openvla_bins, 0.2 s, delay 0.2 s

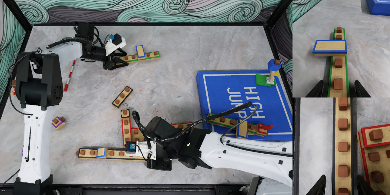R 4 193 670, -50 38 78, 3 -89 46, 51. L -92 -164 870, 86 9 50, 17 88 -45, 51. Camera 717, 0 -45 -89

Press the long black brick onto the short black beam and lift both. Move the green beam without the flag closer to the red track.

128 128 128 128 128 128 139 128 128 128 128 128 128 141
